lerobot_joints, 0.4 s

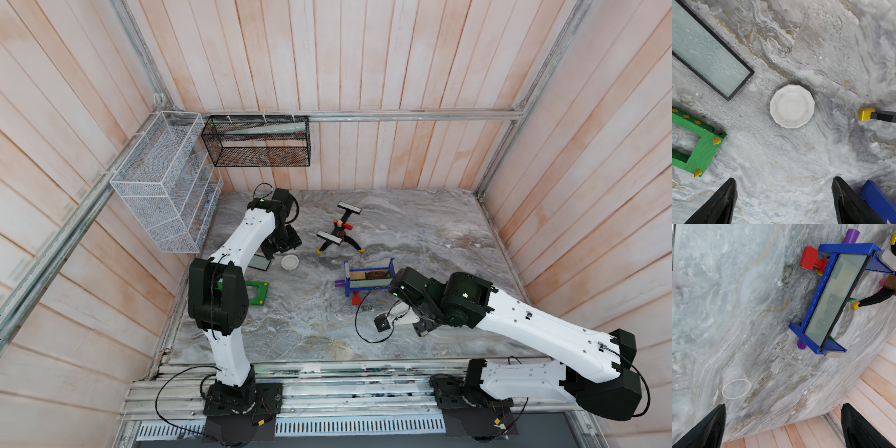R joints 60 68 68 -72 21 -56, 173 -134 198, 45 6 -89, 82 37 43, 80. L joints -13 109 96 -68 -3 -42, 386 219 124, 15 1 -99, 47 -88 6, 68. Camera -117 59 880, 63 -1 -78, -2 -100 0
{"right_j1.pos": 59.7, "right_j2.pos": 68.2, "right_j3.pos": 67.8, "right_j4.pos": -72.5, "right_j5.pos": 21.4, "right_j6.pos": -56.5, "right_grip.pos": 86, "left_j1.pos": -13.5, "left_j2.pos": 108.6, "left_j3.pos": 95.6, "left_j4.pos": -68.0, "left_j5.pos": -2.8, "left_j6.pos": -42.1, "left_grip.pos": 74}

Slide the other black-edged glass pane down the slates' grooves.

{"right_j1.pos": 59.7, "right_j2.pos": 68.2, "right_j3.pos": 67.8, "right_j4.pos": -72.5, "right_j5.pos": 21.4, "right_j6.pos": -56.5, "right_grip.pos": 87, "left_j1.pos": -7.9, "left_j2.pos": 113.6, "left_j3.pos": 97.3, "left_j4.pos": -67.5, "left_j5.pos": -9.2, "left_j6.pos": -59.3, "left_grip.pos": 83}
